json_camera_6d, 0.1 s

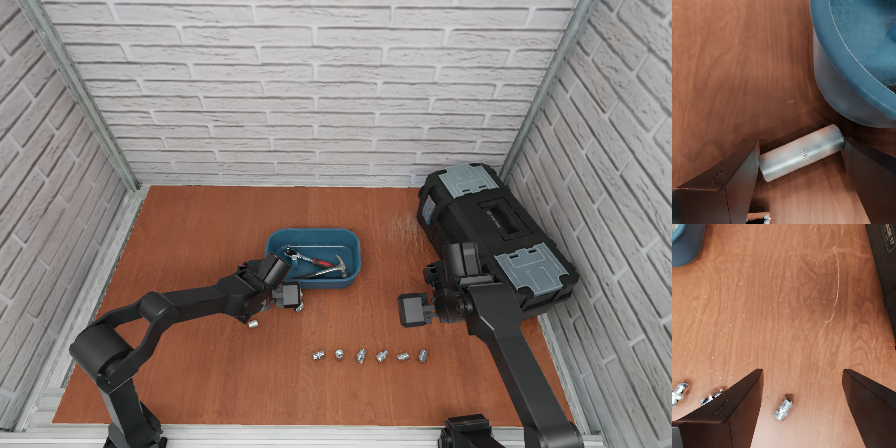R 209 174 798, -6 23 97, 99 -9 8, 48. L -180 179 968, -5 12 99, 100 -5 5, 46. Camera 883, 1 -63 -78
{"right": {"position": [0.209, 0.174, 0.798], "rotation": [-0.102, -0.969, 0.224, 0.993, -0.085, 0.085], "gripper": 0.048}, "left": {"position": [-0.180, 0.179, 0.968], "rotation": [-0.059, -0.991, 0.117, 0.997, -0.053, 0.053], "gripper": 0.046}}

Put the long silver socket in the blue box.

{"right": {"position": [0.209, 0.174, 0.798], "rotation": [-0.103, -0.969, 0.223, 0.993, -0.086, 0.085], "gripper": 0.049}, "left": {"position": [-0.181, 0.179, 0.960], "rotation": [-0.058, -0.991, 0.120, 0.997, -0.052, 0.056], "gripper": 0.000}}
